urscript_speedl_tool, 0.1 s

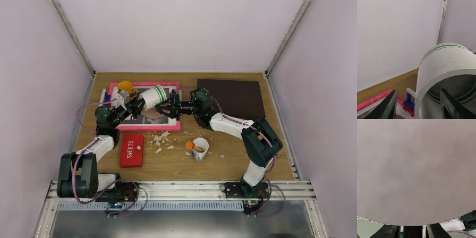R -83 673 452, -100 -3 -5, -3 99 -17, 16. L -161 684 520, 72 -12 68, 67 -11 -73, 35. Camera 950, 0 86 51, 100 0 0

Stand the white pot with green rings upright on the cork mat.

speedl(in_tool([0.000, 0.000, 0.000, 0.00, 0.00, 0.00]), a=5) # right
rq_move(255) # right
speedl(in_tool([-0.002, -0.002, -0.003, 0.00, 0.00, 0.00]), a=5) # left
rq_move(157) # left
